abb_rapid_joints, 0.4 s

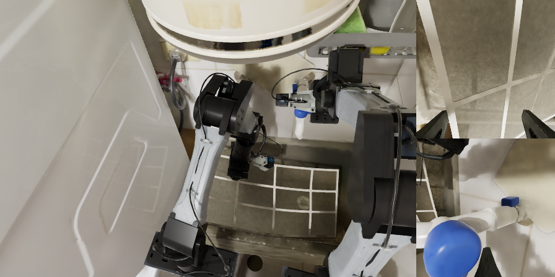R joints 8 100 63 -14 -10 -89, 440 -64 353, 59 25 -76, 77 10 63, 0. L joints -7 151 77 -19 -12 75, 368 148 48, -2 21 -98, -99 -14 -1, 86. Camera -108 -26 969, 51 27 -82, 28 -95 -14
T_ROB_R: MoveAbsJ [7.7,99.9,63.0,-14.1,-9.5,-89.4], vmax, fine, tool0;
T_ROB_R: g_MoveTo 0.0;
T_ROB_L: MoveAbsJ [-7.0,151.1,77.4,-18.9,-11.9,75.2], vmax, fine, tool0;
T_ROB_L: g_MoveTo 86.0;

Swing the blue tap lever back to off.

T_ROB_L: MoveAbsJ [-7.3,149.8,76.3,-18.4,-13.3,75.8], vmax, fine, tool0;
T_ROB_L: g_MoveTo 86.7;
